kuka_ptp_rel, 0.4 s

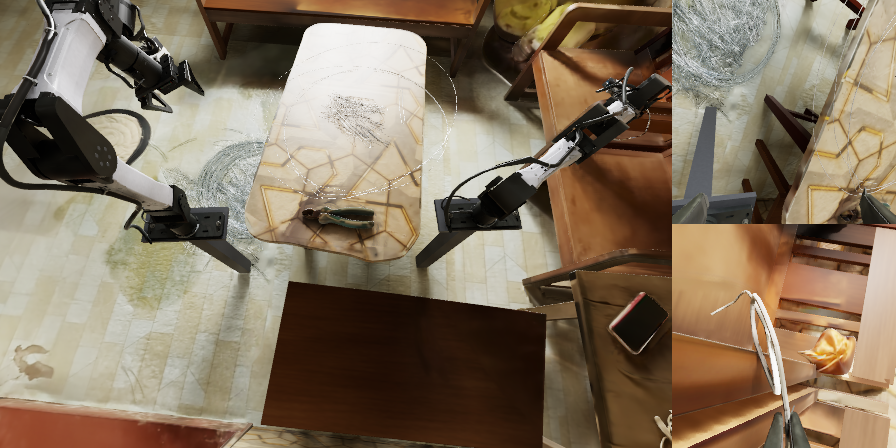R joints -57 184 159 1 4 -88, 403 -1039 -40, 45 -80 -39, 19 -35 92, 3. L joints 2 81 79 -81 19 -13, 252 353 200, 12 -32 -94, 22 -91 34, 91. Camera -292 4 785, 34 -1 -94, -4 -100 0

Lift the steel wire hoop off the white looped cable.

R: PTP_REL {A1 0.00, A2 0.42, A3 0.85, A4 -0.47, A5 0.01, A6 0.00}
R: GRIP(0.0)
L: GRIP(91.6)
